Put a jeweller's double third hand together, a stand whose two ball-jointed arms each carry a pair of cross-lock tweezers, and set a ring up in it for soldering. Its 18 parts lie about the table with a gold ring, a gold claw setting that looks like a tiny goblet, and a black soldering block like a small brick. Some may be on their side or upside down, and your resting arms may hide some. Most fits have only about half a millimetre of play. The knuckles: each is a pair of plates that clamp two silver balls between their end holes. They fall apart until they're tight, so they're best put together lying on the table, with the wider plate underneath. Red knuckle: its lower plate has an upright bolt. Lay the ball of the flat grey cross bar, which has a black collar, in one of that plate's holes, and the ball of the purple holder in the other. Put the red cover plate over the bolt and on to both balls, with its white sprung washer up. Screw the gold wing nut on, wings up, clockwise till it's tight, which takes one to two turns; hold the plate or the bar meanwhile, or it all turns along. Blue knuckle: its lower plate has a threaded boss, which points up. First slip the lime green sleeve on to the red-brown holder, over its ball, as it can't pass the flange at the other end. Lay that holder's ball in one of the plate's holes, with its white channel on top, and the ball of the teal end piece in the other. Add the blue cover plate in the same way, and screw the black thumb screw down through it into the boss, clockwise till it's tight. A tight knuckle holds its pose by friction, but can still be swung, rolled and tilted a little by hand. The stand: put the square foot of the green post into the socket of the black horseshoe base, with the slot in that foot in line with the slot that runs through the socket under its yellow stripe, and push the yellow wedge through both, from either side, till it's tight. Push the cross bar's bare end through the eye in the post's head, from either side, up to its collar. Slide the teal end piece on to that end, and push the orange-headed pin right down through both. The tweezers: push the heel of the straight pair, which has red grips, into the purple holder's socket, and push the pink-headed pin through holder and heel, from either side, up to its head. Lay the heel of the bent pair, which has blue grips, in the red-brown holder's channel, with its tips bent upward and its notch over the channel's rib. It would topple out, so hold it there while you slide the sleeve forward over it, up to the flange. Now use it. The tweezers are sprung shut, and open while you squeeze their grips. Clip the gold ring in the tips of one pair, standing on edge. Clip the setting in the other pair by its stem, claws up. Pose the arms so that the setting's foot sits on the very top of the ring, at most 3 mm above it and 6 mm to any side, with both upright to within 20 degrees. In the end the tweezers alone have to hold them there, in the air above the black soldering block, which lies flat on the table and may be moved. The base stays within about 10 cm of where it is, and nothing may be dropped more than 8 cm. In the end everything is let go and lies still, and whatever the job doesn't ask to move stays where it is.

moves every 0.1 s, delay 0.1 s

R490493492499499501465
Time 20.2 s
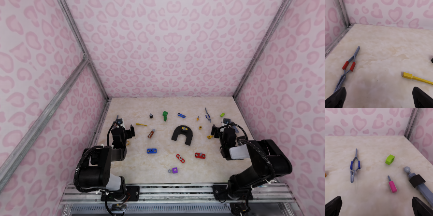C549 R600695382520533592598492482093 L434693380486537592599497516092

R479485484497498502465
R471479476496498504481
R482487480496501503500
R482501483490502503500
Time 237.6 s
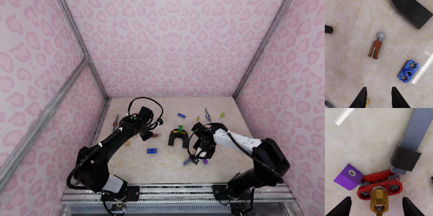C549 R560706336502600501422501563068 L478684360515593532549521416035

R496499499
R496500499
R496500499
R497500499
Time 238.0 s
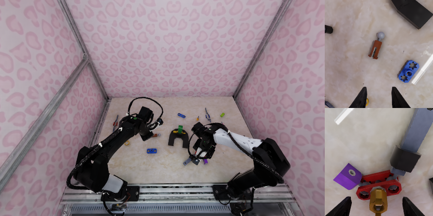C549 R559706336501600501421500561068 L478684360515593532549521416035

hold
hold
hold
hold
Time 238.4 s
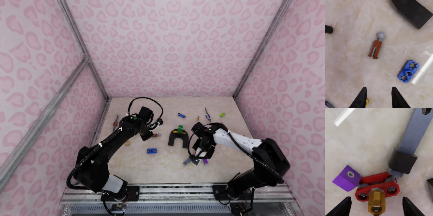C549 R558706336500600500421500561068 L478684360515593532549521416035

hold
R501503501
R502506502501501499500
R502506501
R503506500
R504506498499501498460
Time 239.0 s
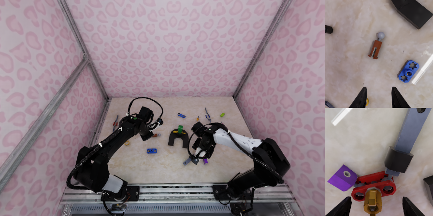C549 R558706337498600502421498561068 L478684360515593532549521416035

R505506497499501498460
R505506496499501498460
R505506496499501498471
R504506497499501498480
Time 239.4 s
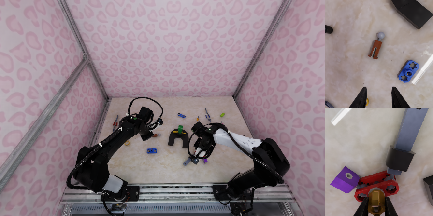C549 R558706337498600502421497561021 L478684360515593532549521416035

R504506497499501498481
R504505497499501498481
R506509495497500497490
R507511493496500496490
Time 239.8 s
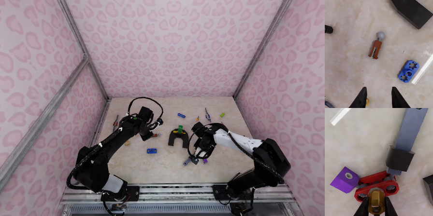C549 R558706337498600502421497561021 L478684360515593532549521416035

R508513491495500496490
R508513491495500496490
R508513491495522496490
R508513491495545496490
R508513491495564497490
R507513490494574498490
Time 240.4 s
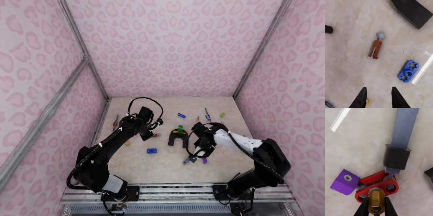C549 R558706338498600503436496577021 L478684360515593532549521416035

R505509493495556499490
R502505495497536500490
R501505494497519500490
R501505494496510500490
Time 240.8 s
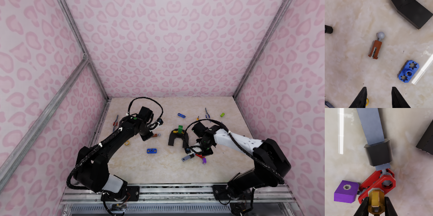C549 R559706338499600504481495598021 L478684360515593532549521416035

R501505494496506500490
R500505494496503500490
R500505494496502500490
R500505494496501500490
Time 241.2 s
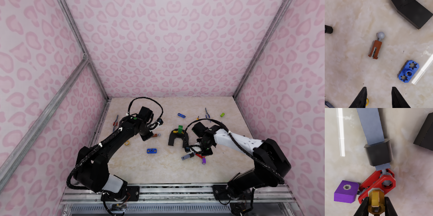C549 R559706338499600505487495599021 L478684360515593532549521416035

R500505494496501500490
R500505494496501500490
R500505494496500500490
R500505494496500500490
R500505494496500500490
R500505494496500500490
R500505494496500500490
R501508491495500499490
R503511489494500498490
R504513488493500497490
R504513488493501498490
R504513488493523498490
R504513488494545499490
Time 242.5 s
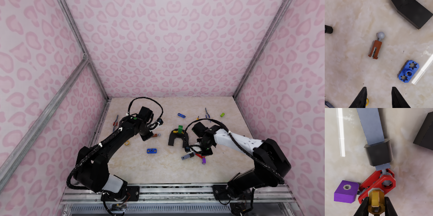C549 R559706338499600505489495599021 L478684360515593532549521416035

R504513488494564499490
R504513488494574499490
R502508491495556500490
R500504494496535501490
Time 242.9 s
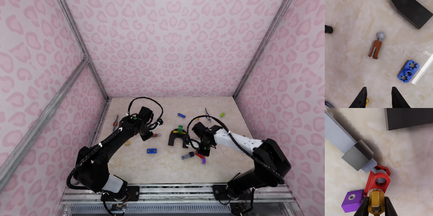C549 R559706339500600506542495591021 L478684360515593532549521416035

R499504493495518502490
R498504493495509502490
R497504492495505502490
R496504492495502502490
